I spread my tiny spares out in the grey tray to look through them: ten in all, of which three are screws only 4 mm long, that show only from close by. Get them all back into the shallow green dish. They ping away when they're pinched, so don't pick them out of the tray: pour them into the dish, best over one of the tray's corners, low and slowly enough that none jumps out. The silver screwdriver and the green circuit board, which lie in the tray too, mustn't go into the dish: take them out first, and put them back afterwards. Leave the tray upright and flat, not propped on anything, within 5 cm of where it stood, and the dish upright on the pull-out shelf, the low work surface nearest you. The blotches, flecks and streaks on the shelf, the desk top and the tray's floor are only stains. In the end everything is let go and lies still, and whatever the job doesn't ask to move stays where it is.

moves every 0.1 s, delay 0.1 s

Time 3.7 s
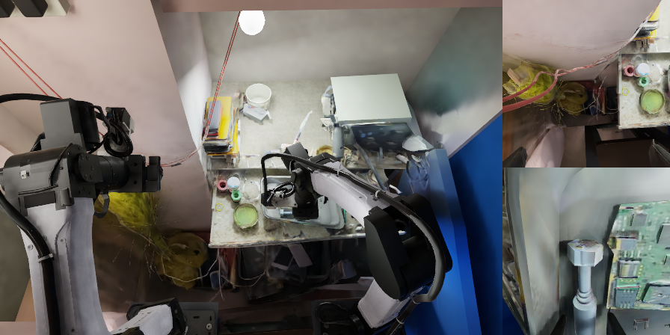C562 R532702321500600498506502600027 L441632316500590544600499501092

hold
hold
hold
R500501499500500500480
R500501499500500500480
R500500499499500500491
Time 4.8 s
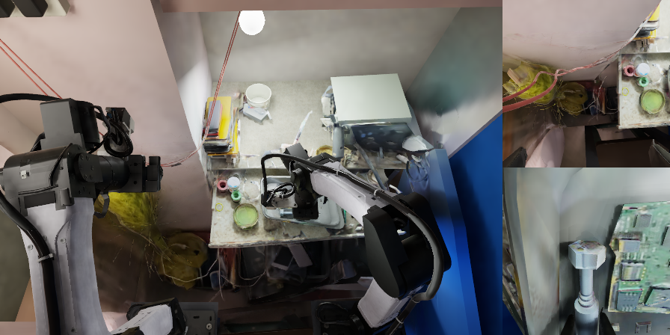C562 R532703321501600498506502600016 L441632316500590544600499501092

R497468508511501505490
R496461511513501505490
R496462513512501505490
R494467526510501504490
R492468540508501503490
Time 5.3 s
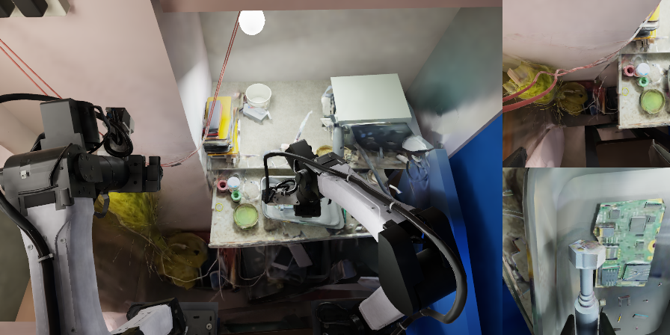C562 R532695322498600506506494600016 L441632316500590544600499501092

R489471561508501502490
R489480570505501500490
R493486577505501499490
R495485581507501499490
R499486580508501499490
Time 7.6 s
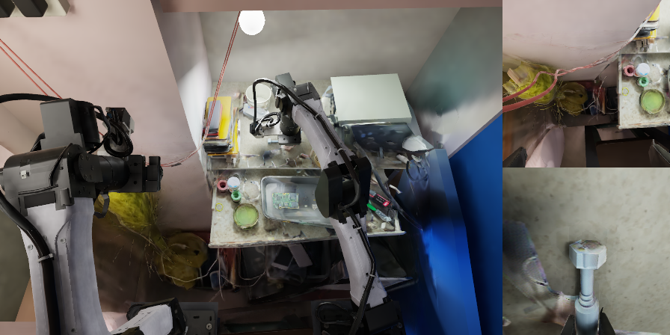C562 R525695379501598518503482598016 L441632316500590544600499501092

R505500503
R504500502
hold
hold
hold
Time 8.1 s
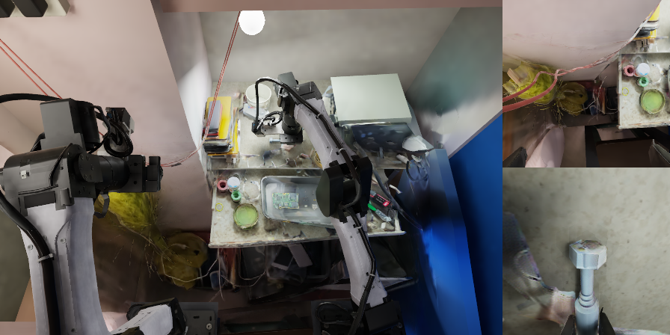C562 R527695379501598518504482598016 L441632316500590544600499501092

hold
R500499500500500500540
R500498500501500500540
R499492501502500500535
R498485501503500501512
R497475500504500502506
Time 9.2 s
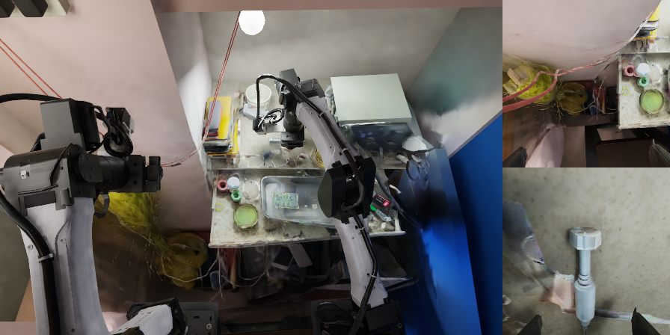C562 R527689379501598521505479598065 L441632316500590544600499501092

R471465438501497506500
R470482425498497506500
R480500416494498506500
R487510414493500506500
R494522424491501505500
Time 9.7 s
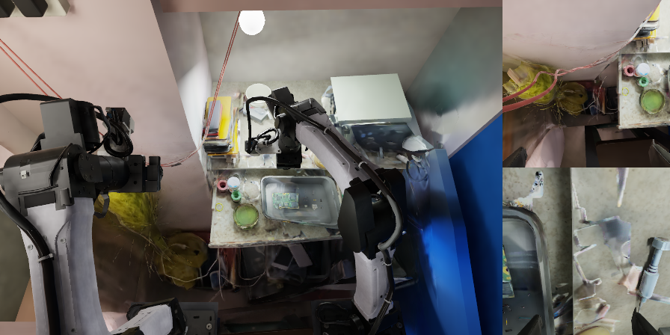C562 R522685354498598519500481598065 L441632316500590544600499501092

R497530435489502503500
R497531457489502501500
R497529472490502500500
R494523484493501501500
R495526485492501500500
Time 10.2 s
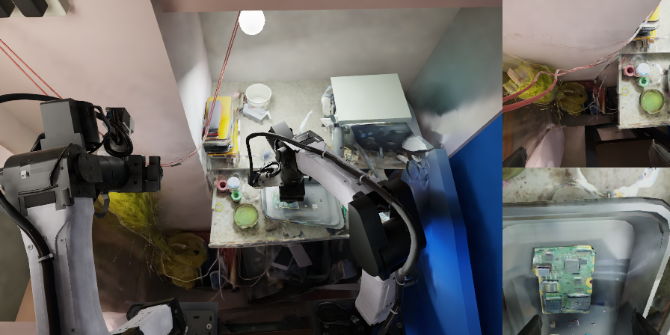C562 R524697335501600505501494600065 L441632316500590544600499501092

R495520485493501501500
R494513487495501501500
R493507489497500502500
R492504490497500503500
R492503491498500503500
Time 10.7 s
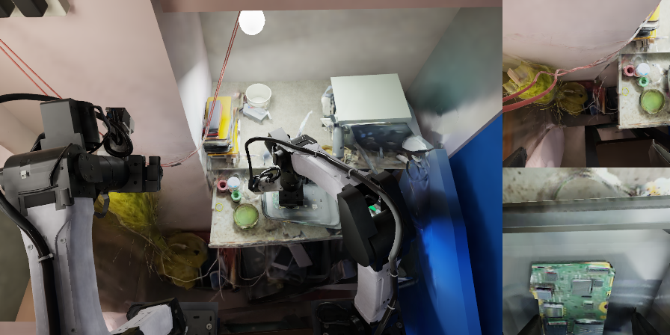C562 R525703334504600499502501600065 L441632316500590544600499501092

R492502491498500503500
R493502491498500503500
R492502491498500503500
R493502492
R495500494
R497499496
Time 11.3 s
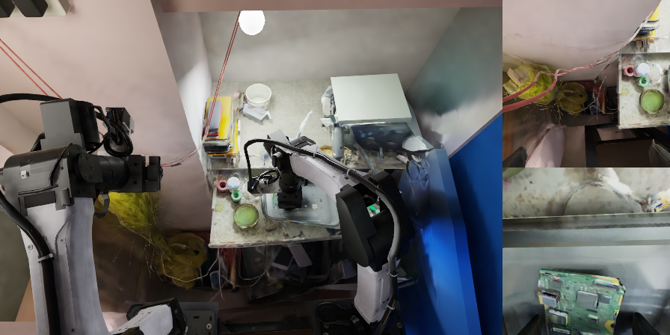C562 R524704332503600498502502600065 L441632316500590544600499501092

R497499496
R497499496
R498499497
R498499497
R499499499
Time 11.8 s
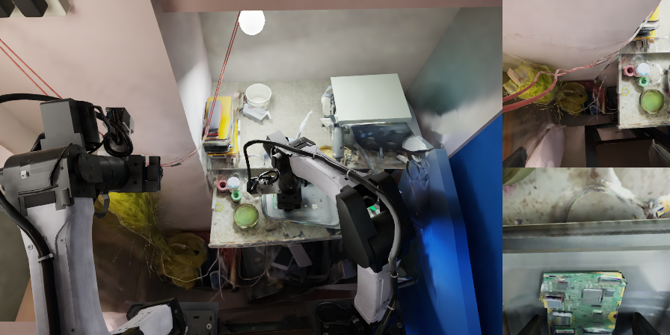C562 R523704332502600498502502600065 L441632316500590544600499501092

hold
hold
hold
R500499500500500500475
R501499500500500500475
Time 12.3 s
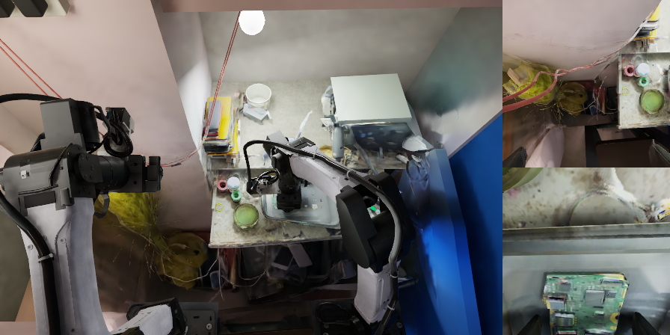C562 R523704331501600497502503600059 L441632316500590544600499501092

R501499501501500499488
R502499502501500499490
R502499501501500499490
R502499501501500499490
R501493503502500500490
R501487504504500501490
R499477507507500502490
R498468509510500503490
R500466513511501504490
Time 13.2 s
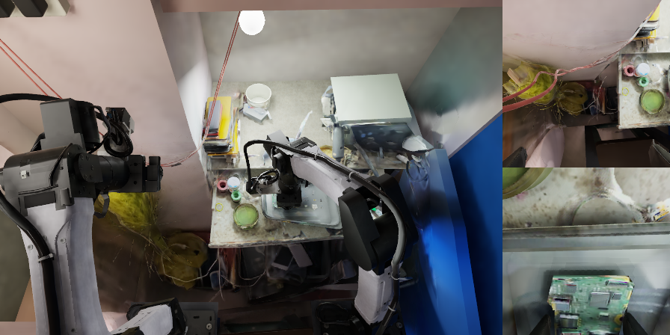C562 R522702331499600499502501600052 L441632316500590544600499501092

R502469516509501503490
R508476533505502501490
R512479552503503500490
R517484574503503499490
R525494576500502498490
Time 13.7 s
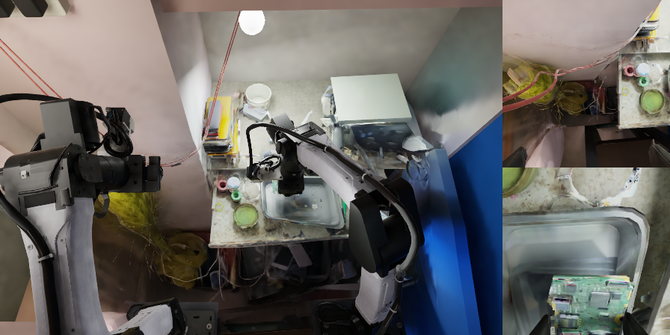C562 R523691340497600504504496600052 L441632316500590544600499501092

R526499567500500498490
R525500559502499498490
R517502539502498499490
R509507526502497499490
R506512514499498498490
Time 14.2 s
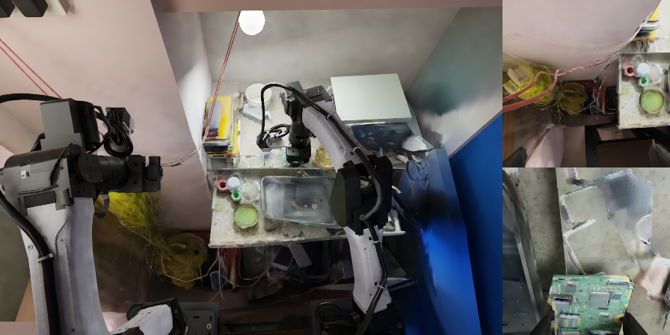C562 R530692360499600500506500600052 L441632316500590544600499501092

R505515510498499498490
R506514509
R506511509
R506506509
R506505508
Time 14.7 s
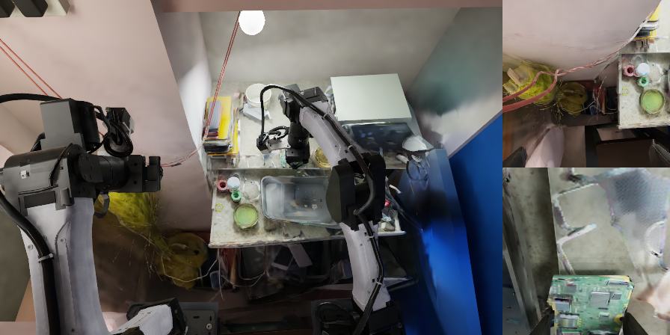C562 R530696361500600497505503600052 L441632316500590544600499501092

R506505508
R506505508
R506505508
R506505508
R506504507
R505502506
R504499506
R503498504
R502499502
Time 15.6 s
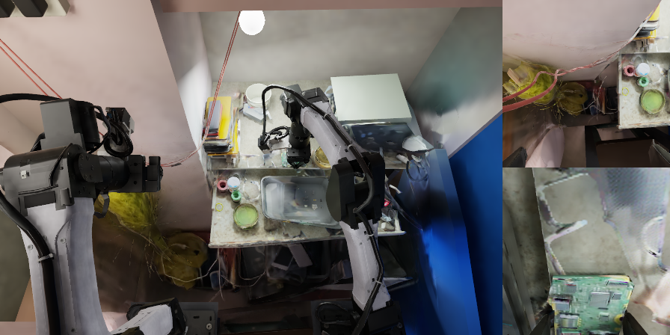C562 R531697362500600497505503600052 L441632316500590544600499501092

hold
hold
hold
hold
R500499500499500500515
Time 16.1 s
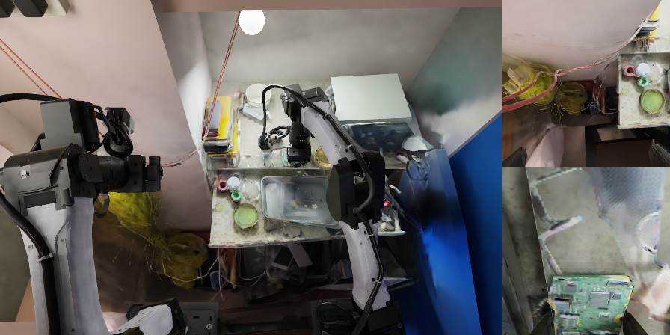C562 R531697362501600498505502600052 L441632316500590544600499501092

R500499500499500500515
R500500500499500500510
R500502498
R500502498
hold
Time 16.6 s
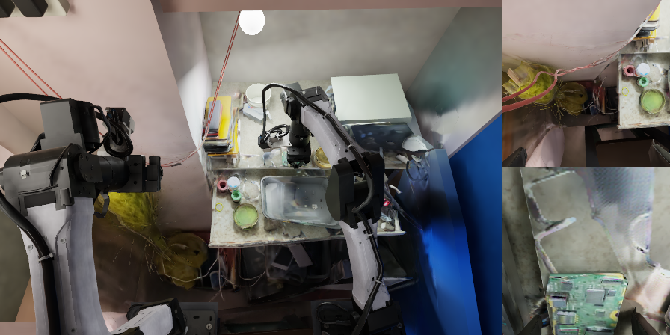C562 R531697363500600498505502600065 L441632316500590544600499501092

R500494500501500500500
R499487501503500501500
R499478502506500501500
R499468503508500502500
R498458501510500504500
R497450501512500505500
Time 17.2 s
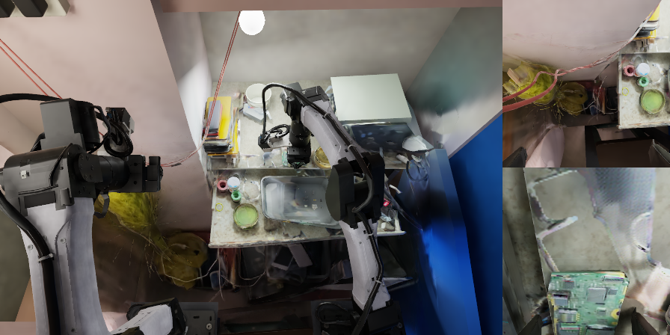C562 R531695363500600499505501600065 L441632316500590544600499501092

R493452494513501510500
R490461487511501514500
R486471473509502519500
R482476466508502522500
R480481453507501526500
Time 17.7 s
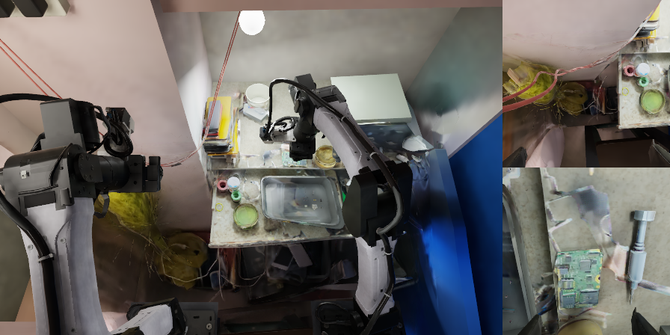C562 R529682362488598516506484599065 L441632316500590544600499501092

R479484446506500528500
R480493435505499530500
R479499430504497530500
R481507424502496529500
R482511424501495528500
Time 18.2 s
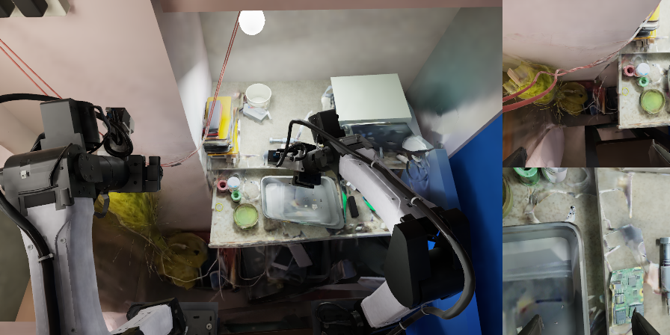C562 R524681342458586529512474596065 L441632316500590544600499501092

R484514428499495525500
R486516432498495523500
R488515446496495518500
R491514457494496514500
R492507474495498510500
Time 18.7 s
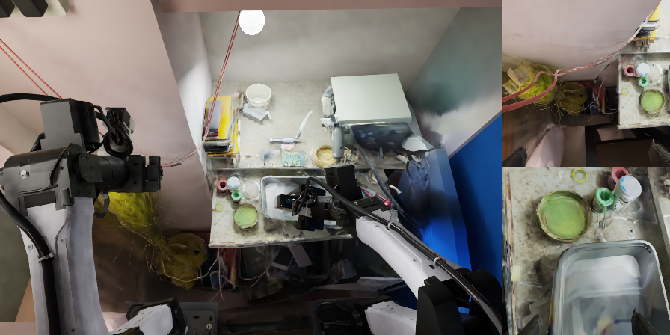C562 R521688319437572528513475596065 L441632316500590544600499501092

R495501483497499507500
R495497489499499506500
R496497490499499505500
R497498490498500504500
R497498490498500504500
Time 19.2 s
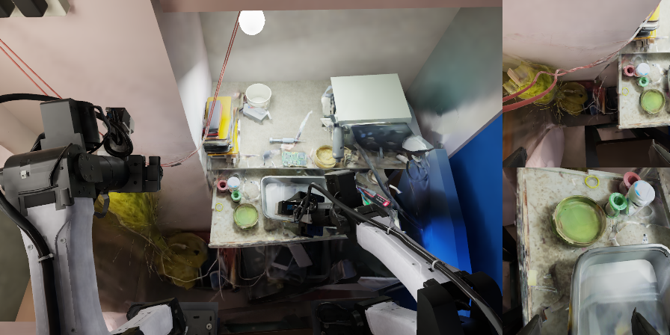C562 R520690315433570525513477596065 L441632316500590544600499501092

R498498492499500503500
R498499495
R499500498
hold
hold
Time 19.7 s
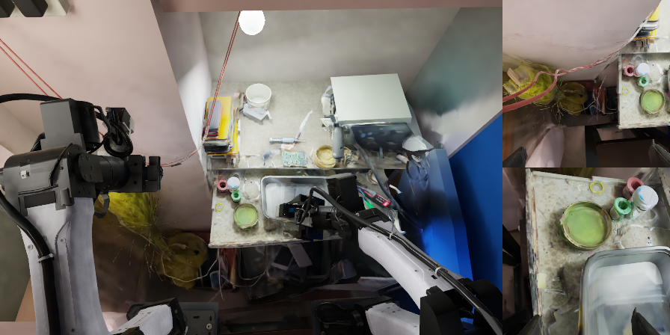C562 R519689313431568525514479597065 L441632316500590544600499501092

hold
R501506501499500500463
R501511502499500500463
R502519503498501499482
R504526503497501499500
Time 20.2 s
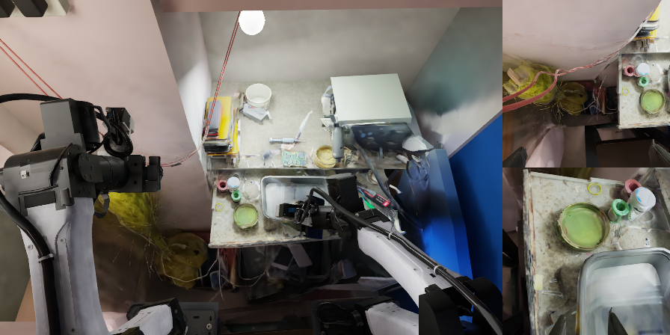C562 R519690314431567526514477596029 L441632316500590544600499501092

R504527503497501499500
R504526503497500499500
R503520501
R502516501499499499500
R501510500
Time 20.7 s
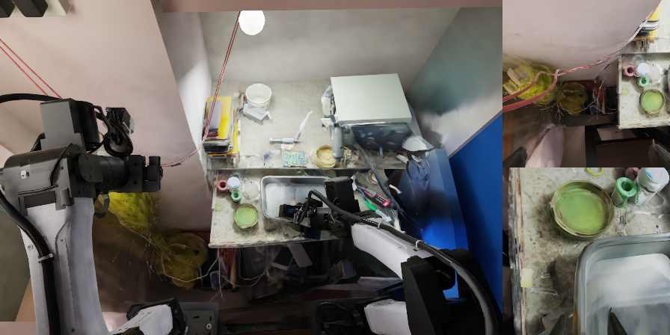C562 R520698316431568526515479597029 L441632316500590544600499501092

R501507499
R501506499
R501505499
R501505499
R501505499
R501504499
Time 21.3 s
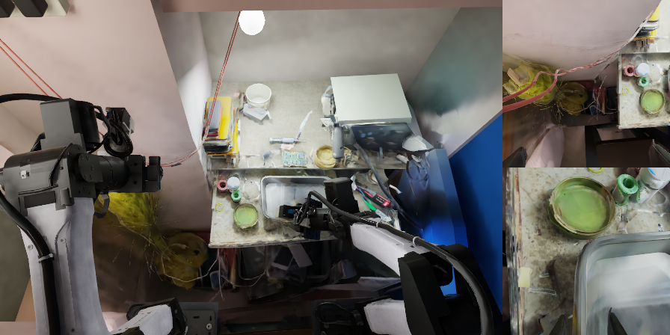C562 R520699316431568525515479597029 L441632316500590544600499501092

R501503500
hold
hold
hold
hold
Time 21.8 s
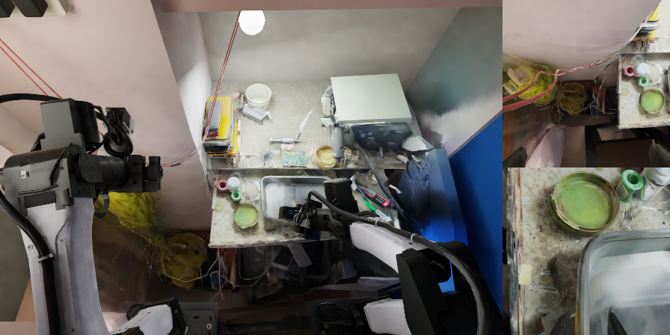C562 R520700316431568525514479597029 L441632316500590544600499501092

R500500500500500500471
R500500500500500500471
R500500500500500500492
hold
hold
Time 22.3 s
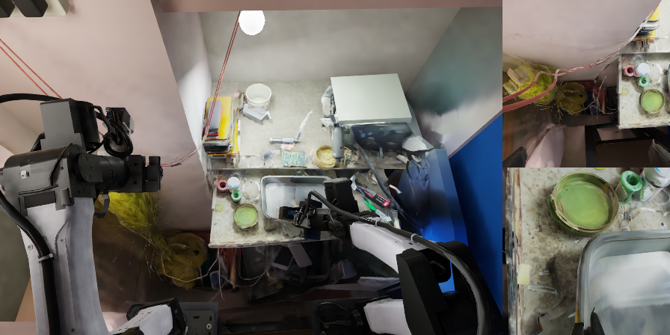C562 R520700316431568525513478597004 L441632316500590544600499501092

hold
R499490500500500500497
R498479500501500501497
R493467499501500500497
R487458500502500499497
R475453502502505496497
R465450502502510494497
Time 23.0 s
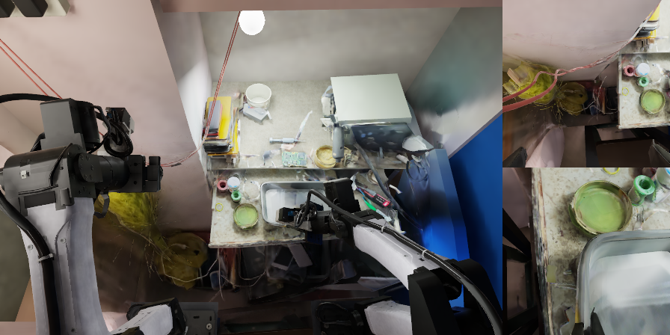C562 R519695310433571519513486598004 L441632316500590544600499501092

R461459501499518492497
R463469502496526490497
R467476505494531490497
R470477509495535491497
R471478513496536492497
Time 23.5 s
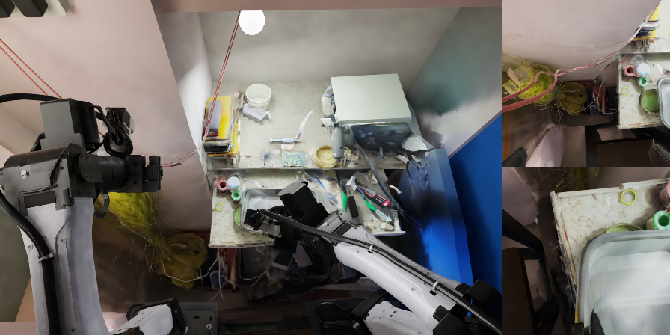C562 R503687303447582519524493597004 L441632316500590544600499501092

R471479512496536493497
R470477513498536495497
R469475513499535497497
R470474513499534499497
R470474513498533500497
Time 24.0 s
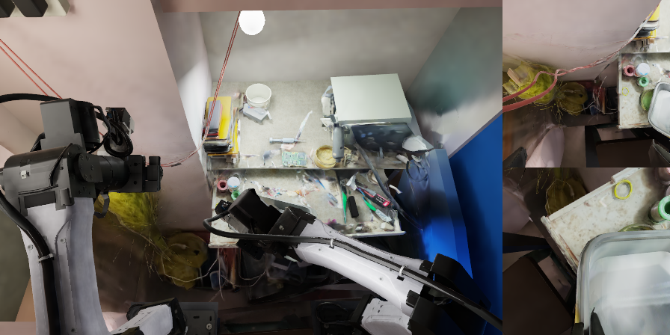C562 R493685300468592522556499583004 L441632316500590544600499501092

R470474512498531501497
R470474511498529503497
R472474509497527504497
R473475508496525505497
R475475507495522507497
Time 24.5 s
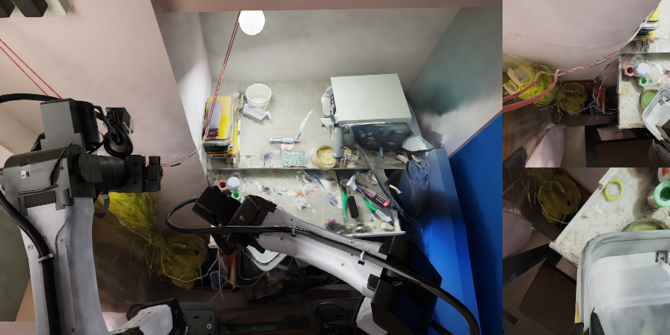C562 R485681300481596519581504559004 L441632316500590544600499501092

R476476506494520509497
R478475503492517511497
R479475503492515513497
R483476504492513514497
R487477506492511515497
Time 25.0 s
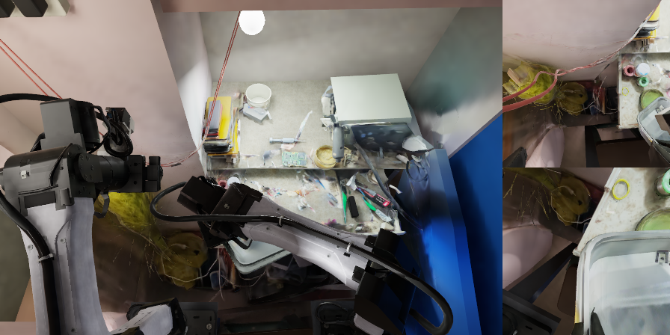C562 R479677299477597511591517539004 L441632316500590544600499501092

R490479507493510516497
R489479506494508517497
R492481502495507517497
R497483499495506516497
R498484497497504513497
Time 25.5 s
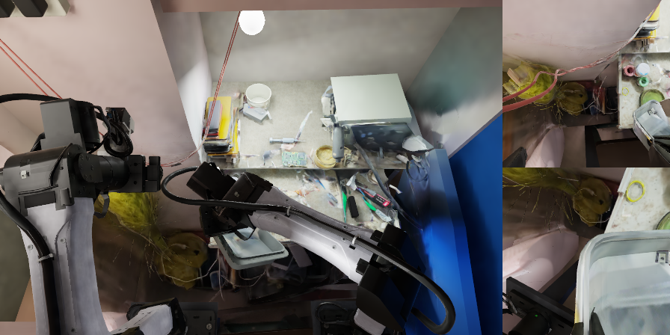C562 R476676301463593504590535524004 L441632316500590544600499501092

R498485497499503511497
R497486498500502508497
R499485499501501506497
R499483501502501505497
R499484502503501504497
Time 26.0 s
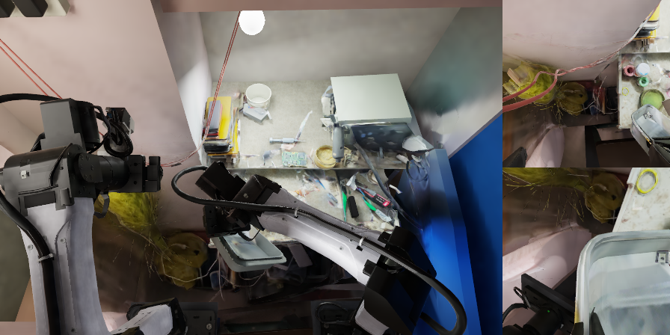C562 R475676300456590500588543520004 L441632316500590544600499501092

R499483502504501504497
R499486502504501503497
R499491502503501502497
R500497502
hold
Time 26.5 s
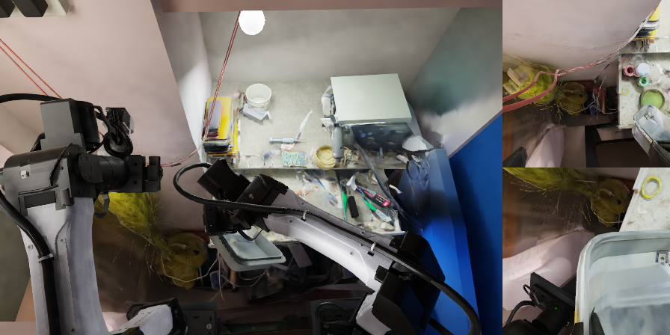C562 R475672300452588503586546520004 L441632316500590544600499501092

hold
hold
hold
hold
hold
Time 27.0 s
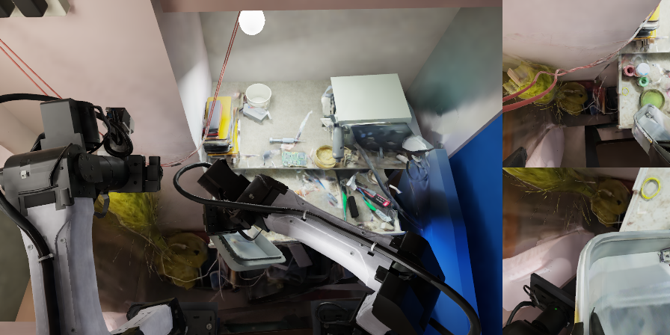C562 R475672300452588503587546520004 L441632316500590544600499501092

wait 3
R502498504497502503497
R505496509495504506497
R507495511492505509497
R507495508489505510497
R506495503487502511497
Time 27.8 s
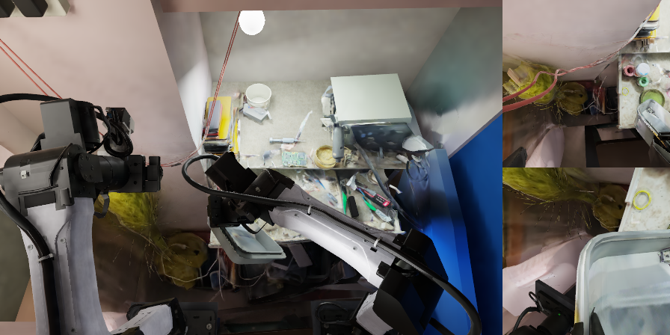C562 R476672305449586504585550514004 L441632316500590544600499501092

R505494501487501512497
R505495500487500513497
R504495499488499513497
R503495497488498512497
R502495496489497511497
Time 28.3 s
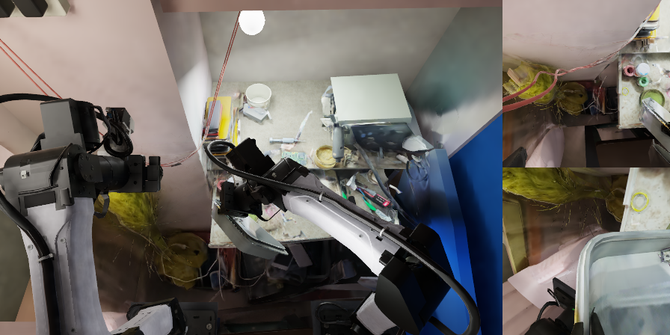C562 R480671309439579497579561502004 L441632316500590544600499501092

R501496496490497509497
R500498496490496508497
R500500495491496507497
R499501496492496506497
R499503496492496505497
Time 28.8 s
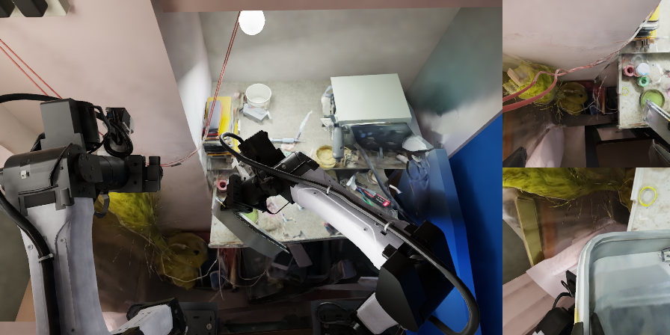C562 R481669310432573491573568497004 L441632316500590544600499501092

R499504497492496504497
R499505498492496504497
R498503499493496504497
R498501500494496505497
R498499501494497505497
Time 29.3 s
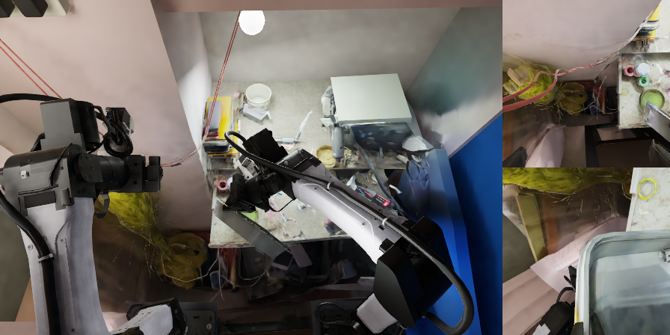C562 R482670310431571487572569493004 L441632316500590544600499501092

R497498502494497506497
R497498502494497506497
R497497503495497506497
R497497503495497506497
R496496503495496506497
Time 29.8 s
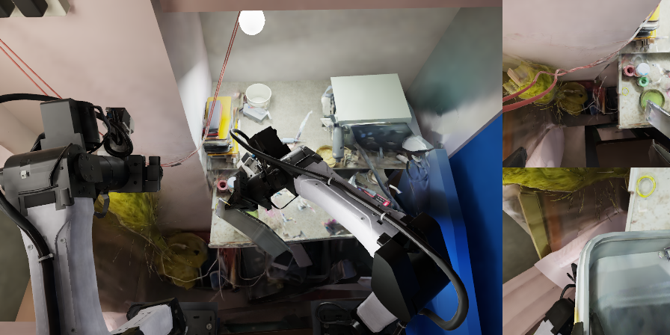C562 R483670311429568484570571490004 L441632316500590544600499501092

R496496503495496506497
R496495504495497506497
R496495504495497506497
R496495504495497507497
R496495504495497507497
